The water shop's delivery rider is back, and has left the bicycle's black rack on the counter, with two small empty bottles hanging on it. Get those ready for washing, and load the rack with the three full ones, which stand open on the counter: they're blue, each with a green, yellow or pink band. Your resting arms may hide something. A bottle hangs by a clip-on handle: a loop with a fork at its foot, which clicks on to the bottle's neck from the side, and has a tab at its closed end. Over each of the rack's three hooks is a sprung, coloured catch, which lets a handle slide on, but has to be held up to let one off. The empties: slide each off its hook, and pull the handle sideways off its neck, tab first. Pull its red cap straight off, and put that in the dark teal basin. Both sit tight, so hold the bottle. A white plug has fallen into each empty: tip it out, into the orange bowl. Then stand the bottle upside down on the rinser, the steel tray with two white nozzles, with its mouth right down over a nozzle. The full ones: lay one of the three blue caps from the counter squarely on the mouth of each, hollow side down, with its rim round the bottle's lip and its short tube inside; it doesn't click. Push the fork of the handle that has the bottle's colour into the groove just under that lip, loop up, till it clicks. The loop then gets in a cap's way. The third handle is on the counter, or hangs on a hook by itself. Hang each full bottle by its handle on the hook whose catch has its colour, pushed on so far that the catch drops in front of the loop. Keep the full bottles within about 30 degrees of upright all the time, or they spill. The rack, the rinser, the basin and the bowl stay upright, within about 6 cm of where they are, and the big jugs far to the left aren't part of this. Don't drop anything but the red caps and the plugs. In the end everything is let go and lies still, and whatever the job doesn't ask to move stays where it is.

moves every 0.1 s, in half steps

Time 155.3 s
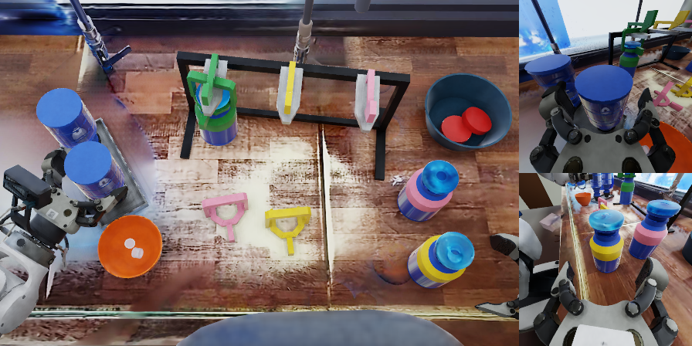C569 R593703289408517535536499593114e641639208 L436690330551500586586499449114e383656207

L472492442
L472496434
L491498430
L509500427496502502500
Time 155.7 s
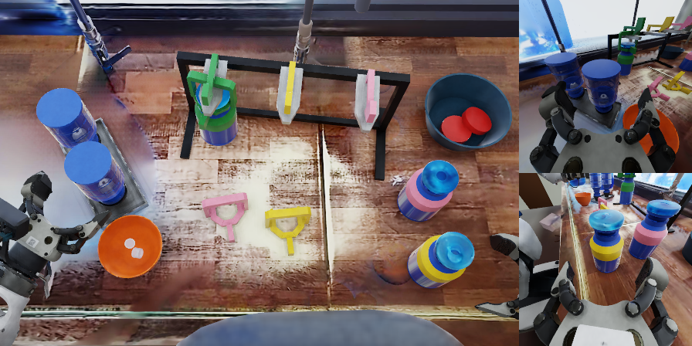C569 R593703289408517535536499593114e641639208 L433688317551499586586500449114e378642204

L518502437494502502500
L537508449492500505500
L557512456490500505500
L563510458488500503500
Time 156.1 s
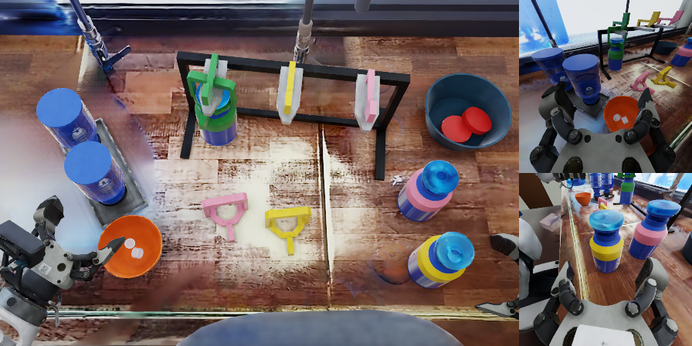C569 R593703289408517535536499593114e641639208 L439689309550503586586500450114e377631207

L564516470486496505460
L569520479482496505460
L573516483482496503460
L547504491490498503460e506542474
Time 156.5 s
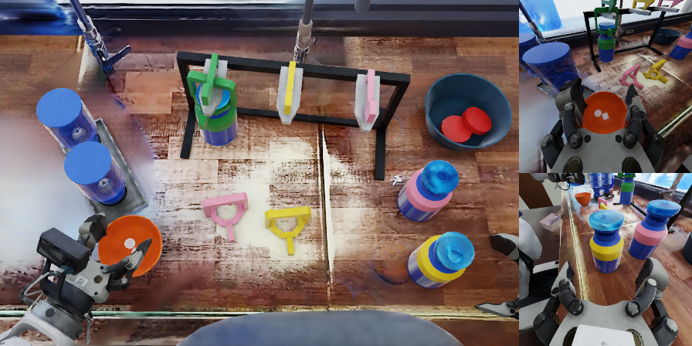C569 R593703289408517535536499593114e641639208 L453693304547517587588498452066e377636204

L548506493490496503467e510556469
L558516494486492507481
L576514491484494505494
L552504495490496501500
